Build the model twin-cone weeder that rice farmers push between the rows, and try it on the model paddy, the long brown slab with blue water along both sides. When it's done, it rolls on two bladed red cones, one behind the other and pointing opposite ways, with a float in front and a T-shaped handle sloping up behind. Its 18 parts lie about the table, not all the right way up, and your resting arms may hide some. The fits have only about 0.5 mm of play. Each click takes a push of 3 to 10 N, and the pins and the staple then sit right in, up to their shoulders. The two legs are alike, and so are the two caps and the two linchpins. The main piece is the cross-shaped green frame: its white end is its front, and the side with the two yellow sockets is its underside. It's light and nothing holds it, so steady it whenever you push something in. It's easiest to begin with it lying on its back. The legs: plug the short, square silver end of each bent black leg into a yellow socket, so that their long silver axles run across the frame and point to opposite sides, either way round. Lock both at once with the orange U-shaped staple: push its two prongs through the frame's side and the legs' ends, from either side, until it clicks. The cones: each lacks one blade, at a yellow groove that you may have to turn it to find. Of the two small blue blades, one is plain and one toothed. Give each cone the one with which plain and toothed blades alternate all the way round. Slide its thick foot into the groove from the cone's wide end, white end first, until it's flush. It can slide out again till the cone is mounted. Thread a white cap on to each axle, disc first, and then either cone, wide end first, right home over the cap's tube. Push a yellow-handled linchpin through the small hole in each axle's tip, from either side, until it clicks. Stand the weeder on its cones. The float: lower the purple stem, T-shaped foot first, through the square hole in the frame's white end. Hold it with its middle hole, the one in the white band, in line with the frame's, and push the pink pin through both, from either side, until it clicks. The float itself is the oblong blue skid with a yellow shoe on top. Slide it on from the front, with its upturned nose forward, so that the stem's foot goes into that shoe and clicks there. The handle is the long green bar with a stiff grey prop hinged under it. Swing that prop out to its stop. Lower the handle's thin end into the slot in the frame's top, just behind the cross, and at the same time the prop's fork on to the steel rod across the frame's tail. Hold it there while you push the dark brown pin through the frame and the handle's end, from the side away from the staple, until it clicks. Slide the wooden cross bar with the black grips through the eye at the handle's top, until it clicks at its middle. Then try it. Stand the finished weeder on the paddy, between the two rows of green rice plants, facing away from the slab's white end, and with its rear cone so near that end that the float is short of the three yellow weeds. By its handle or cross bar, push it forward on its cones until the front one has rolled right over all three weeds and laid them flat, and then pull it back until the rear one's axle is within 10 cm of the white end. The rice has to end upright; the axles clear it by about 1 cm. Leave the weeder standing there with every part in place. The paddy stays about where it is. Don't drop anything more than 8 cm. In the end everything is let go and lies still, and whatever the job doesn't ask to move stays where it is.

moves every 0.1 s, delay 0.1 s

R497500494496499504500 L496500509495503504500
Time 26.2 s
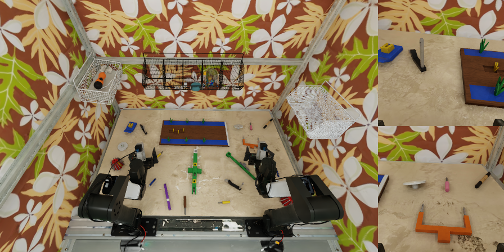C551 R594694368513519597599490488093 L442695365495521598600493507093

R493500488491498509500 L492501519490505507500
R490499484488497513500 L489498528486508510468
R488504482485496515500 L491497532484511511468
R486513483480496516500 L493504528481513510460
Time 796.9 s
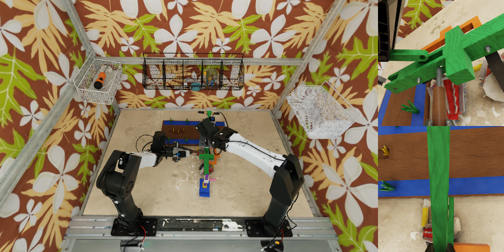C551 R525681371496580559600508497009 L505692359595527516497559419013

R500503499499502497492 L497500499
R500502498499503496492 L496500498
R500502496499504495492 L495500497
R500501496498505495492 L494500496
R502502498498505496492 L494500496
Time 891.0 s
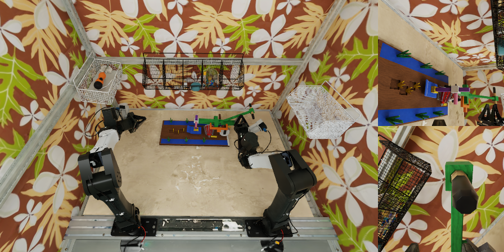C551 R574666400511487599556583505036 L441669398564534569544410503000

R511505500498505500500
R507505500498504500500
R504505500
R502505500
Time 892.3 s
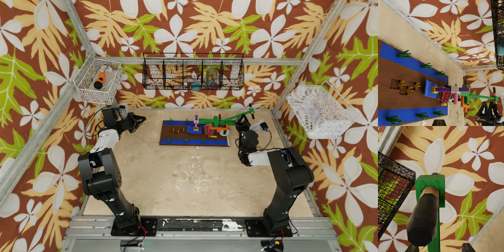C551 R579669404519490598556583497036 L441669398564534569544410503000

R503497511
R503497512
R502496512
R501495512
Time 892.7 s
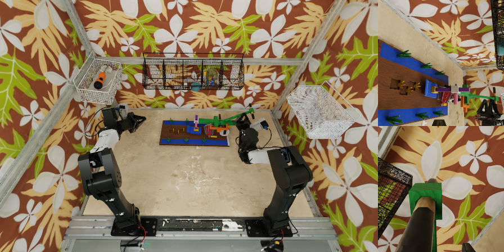C551 R580669406520491597556583496036 L441669398564534569544410503000

R501495512
R499495510
R498495507
R497495505
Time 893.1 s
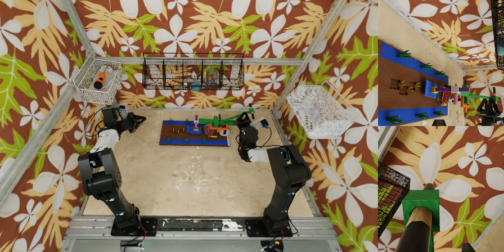C551 R581669408521492597556583495036 L441669398564534569544410503000

R497495505
R497494505
R497495505
R497494505
R497494505
R497494505
R497494505
R497494505
R498495504
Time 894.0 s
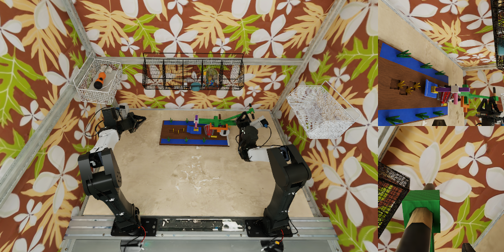C551 R581668409521491597556583495036 L441669398564534569544410503000

R498498502
hold
hold
hold
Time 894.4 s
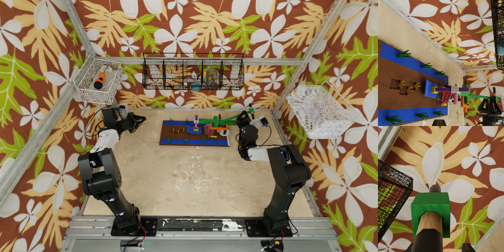C551 R581668409520491597557582496036 L441669398564534569544410503000

R498498501500500499464
R497496501500500499464
R497497500500500500485
R498500499499501500490
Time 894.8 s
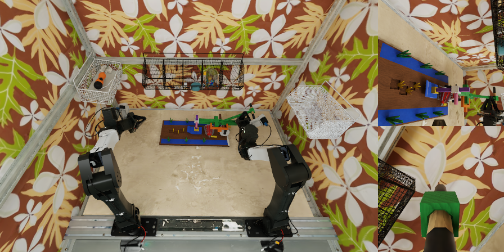C551 R580667410520490597557582497011 L441669398564534569544410503000

R498500499499501500490
R499500499499501500490
hold
hold
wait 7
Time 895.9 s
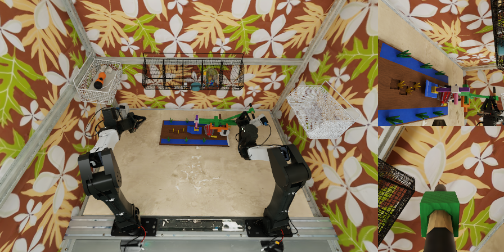C551 R580667410520490597557582496011 L441669398564534569544410503000

hold
hold
hold
hold
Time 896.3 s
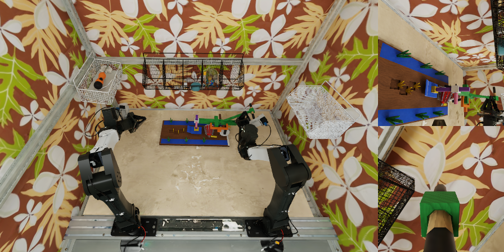C551 R580667410521491597557582496011 L441669398564534569544410503000

hold
hold
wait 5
R492500501
R483500501500499500490
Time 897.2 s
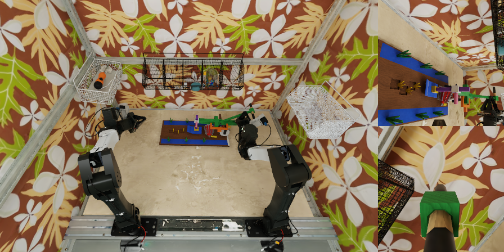C551 R580667409521491597557582495011 L441669398564534569544410503000

R476499503501498500490
R471499504501497500490
R466500506501495501490
R464501507502495501490
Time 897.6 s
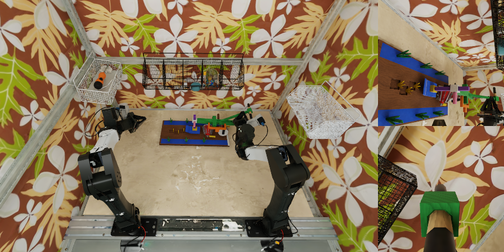C551 R574666409522492597558581494011 L441669398564534569544410503000

R468501507502495501490
R471501506502495501490
R475501505502496501490
R481500505502496501490
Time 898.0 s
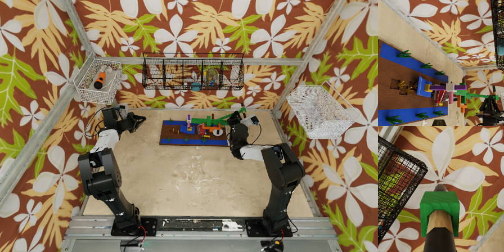C551 R567666410520492598558581495011 L441669398564534569544410503000

R482501505502496502490
R480501505502495502490
R478501505502495502490
R477501505502495502490
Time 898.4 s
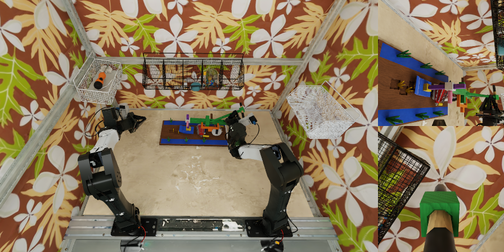C551 R565666410521492598558581494011 L441669398564534569544410503000

R479501505503495502490
R482501505503495502490
R484501504503495502490
R484501504503495502490
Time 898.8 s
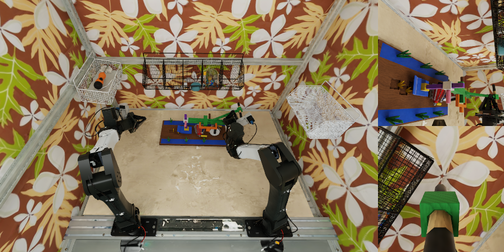C551 R563666411521492598558581494011 L441669398564534569544410503000

R485501504503495502490
R485501504503495502490
R486501504503495502490
R486501504503495502490
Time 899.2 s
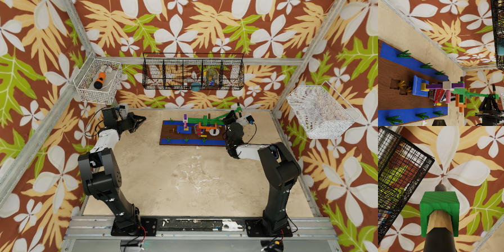C551 R563666411520492598558581494011 L441669398564534569544410503000

R486501504503495502490
R486501504503495502490
R487501504503495502490
R488501503502495502490
R493500501501497501490
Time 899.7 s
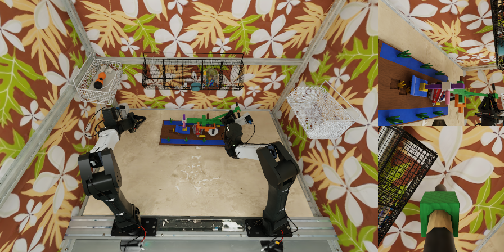C551 R560666411518491598557582497011 L441669398564534569544410503000

R498500501
R498500501
R498501501
R498501501
R498500502
R498501501
R498501501
R498501502
R498501501
R498500501
R498501501
R498500501
R498500501
R498500501
R488500502
R478500502501497501490
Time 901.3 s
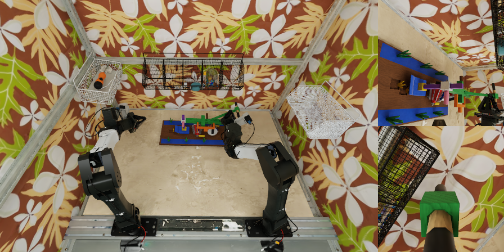C551 R560666411518491598557582497012 L441669398564534569544410503000

R470500502501497501490
R466500500500497501490
R468500500
R471500500
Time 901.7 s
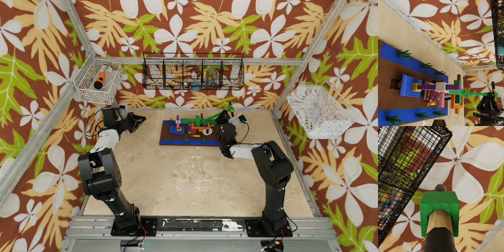C551 R548666412514490599557582500012 L441669398564534569544410503000

R481500500
R484500500
R486500500500500501490
R484499501
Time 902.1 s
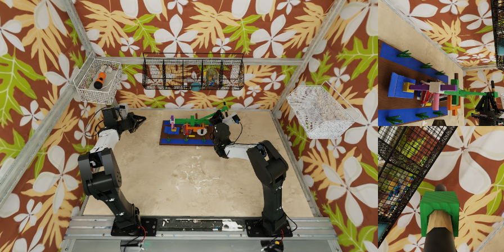C551 R543667412515491598557582499012 L441669398564534569544410503000

R487499500
R488500500
R489500500
R490500501
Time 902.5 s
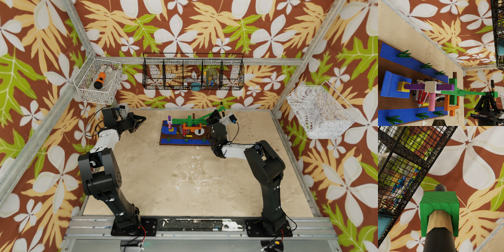C551 R539667412514491599557582500012 L441669398564534569544410503000

R491499500
R489499500
R487499499
R489499500
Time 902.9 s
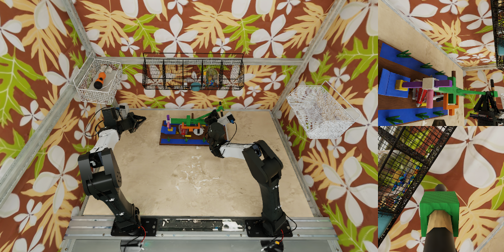C551 R537666412515491598557582499012 L441669398564534569544410503000

R492499500
R497500500
hold
hold
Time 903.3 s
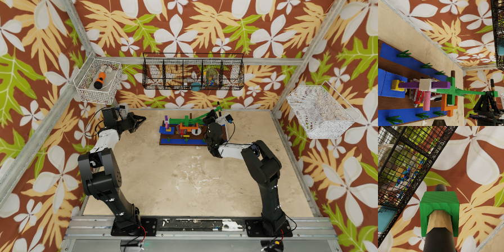C551 R535666412514491599557582500012 L441669398564534569544410503000

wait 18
R490499500499500500490
R481499501
R473499501
R471499500
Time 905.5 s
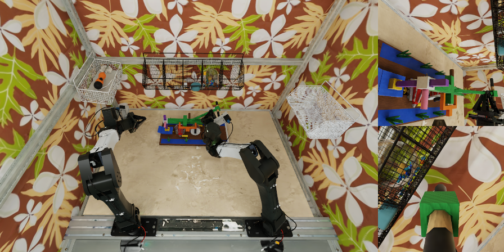C551 R530667412514491599556583500012 L441669398564534569544410503000

R473499500
R476499500
R479498501498503500490
R482499501498503499490
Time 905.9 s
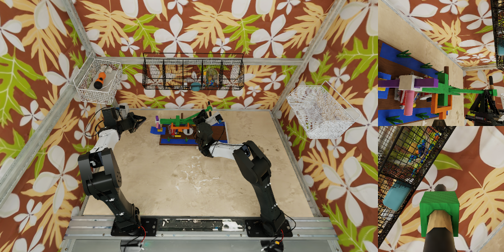C551 R520667412512491599556583501012 L441669398564534569544410503000

R486498501498503499490
R493499500
R495499500
R496499501
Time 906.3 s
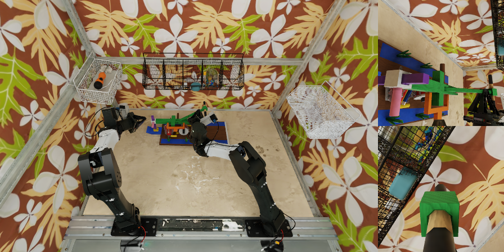C551 R515667412514492599556583499012 L441669398564534569544410503000

R494499501
R493499501
R493499501
R493500500
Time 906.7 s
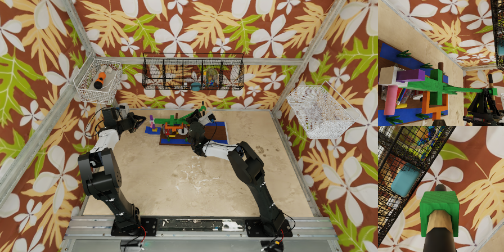C551 R512666412514492599557582499011 L441669398564534569544410503000

R497499500
hold
R503498502
R504498502
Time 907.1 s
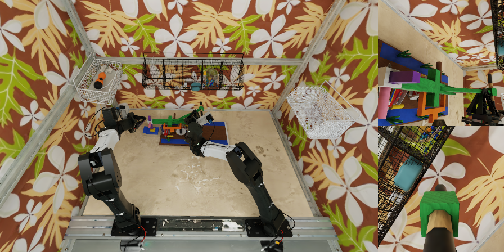C551 R510667412513492599556583499011 L441669398564534569544410503000

R504499502
R504498502
R504499501
R504499502
R504499502
R504498501
R504498501
R504498501
R504499501
R504499502
R504499501
R504499501
R504499501
R504498501
R504499501
R504499501
R503499501
R503499501
R503499501
R503498501
R503498501
R503499501
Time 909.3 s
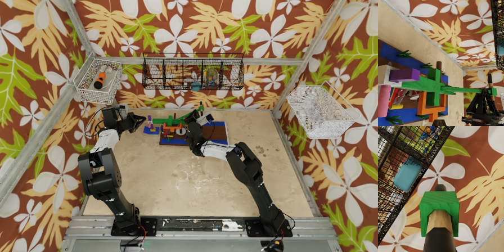C551 R510667412514492599556583499012 L441669398564534569544410503000

R503499501
R511499501
R519499501499502500490
R526499501
R531499499
R534499500
R536499500498503497490
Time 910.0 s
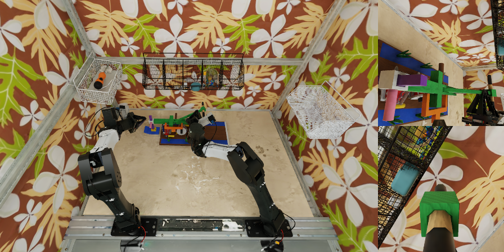C551 R515667411514492599554584499012 L441669398564534569544410503000

R528499501498503497490
R523498500498501498490
R522498499498501498490
R524499499498501498490
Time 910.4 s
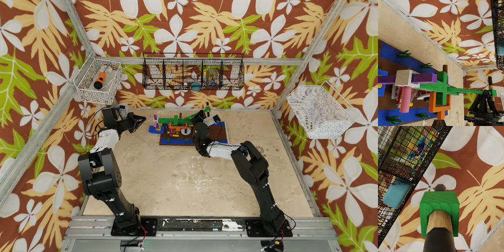C551 R521667412516492598555584498012 L441669398564534569544410503000

R520499499
R519498499
R520498499499501498490
R522498499499502497490
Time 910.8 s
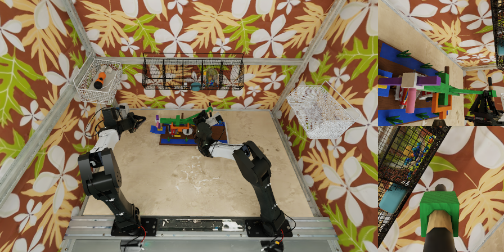C551 R524667411516492598554584498012 L441669398564534569544410503000

R522498500498502497490
R521498499498502497490
R517498499498501497490
R515498499498501497490
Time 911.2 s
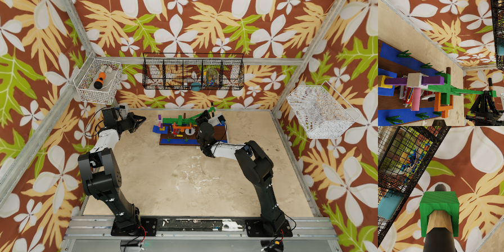C551 R526667411516492598555584497012 L441669398564534569544410503000

R514498499499501497490
R514498499499502498490
R514498499498502498490
R514498499498502497490
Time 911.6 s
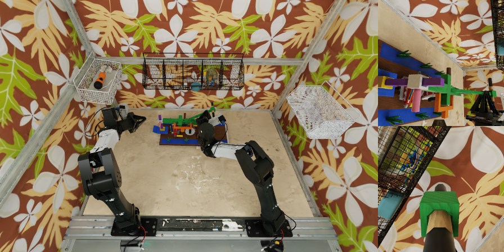C551 R526667411516492598554584498012 L441669398564534569544410503000

R514498499498502497490
R514498499498502497490
R514498499498502497490
R514498499498502497490
R512498500498502498490
R508499500
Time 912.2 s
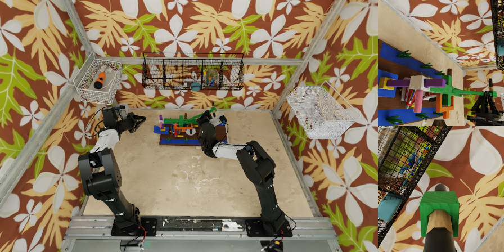C551 R529667411517493598555583497012 L441669398564534569544410503000

R503499500
hold
hold
hold
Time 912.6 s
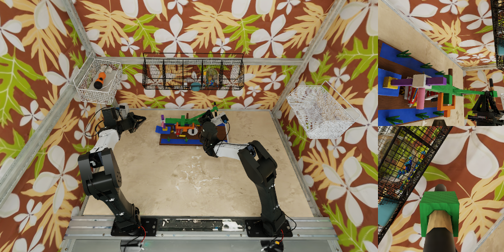C551 R530667411517494598556583496012 L441669398564534569544410503000

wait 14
R511500500
R521500500
R530500500
R534501501
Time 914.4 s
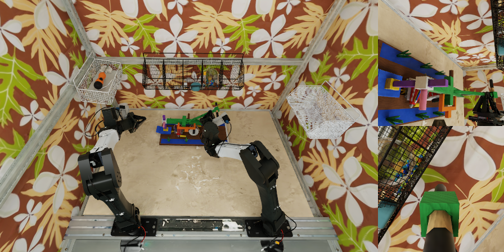C551 R534667411518494598556582495012 L441669398564534569544410503000

R535501502
R532501501501499500490
R532501502
R532501502
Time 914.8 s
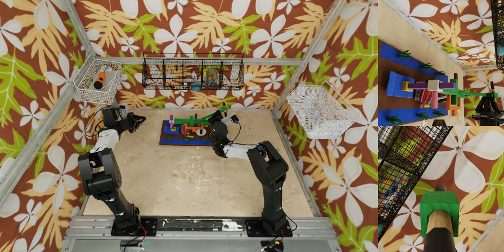C551 R545667411518495598557582494012 L441669398564534569544410503000

R533501502
R534502502
R534501501
R534501501501499500490
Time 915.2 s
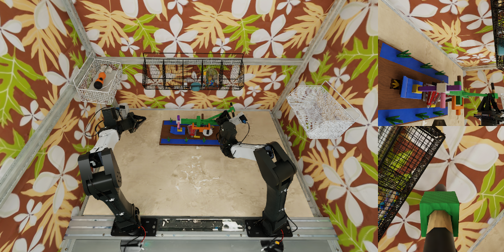C551 R556667411517495598557582494012 L441669398564534569544410503000

R533502502
R529501502
R522501502
R514502501
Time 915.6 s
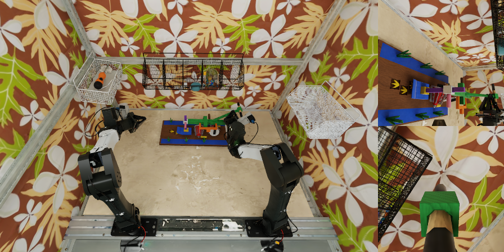C551 R565667411517495598557582494012 L441669398564534569544410503000

R513502501
R513502501
R515502501
R515502501
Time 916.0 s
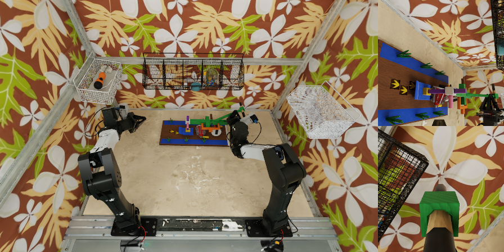C551 R568667411517495599557582495012 L441669398564534569544410503000

R513501501
R514501501
R515502500
R512502500
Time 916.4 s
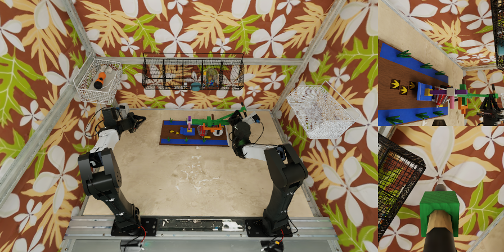C551 R570667411516495599557582495012 L441669398564534569544410503000

R509502500
R506502501
R505502501
R505502501
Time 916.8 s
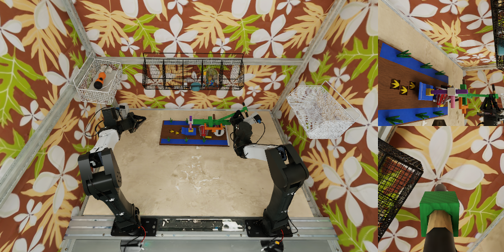C551 R571667411516495599557582495012 L441669398564534569544410503000

R505502501
R505502501
R505502501
R503501501
hold
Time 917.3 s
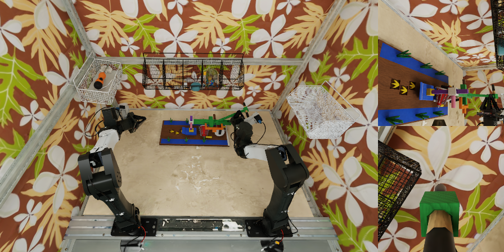C551 R572667411516495599557582495012 L441669398564534569544410503000

hold
hold
hold
hold
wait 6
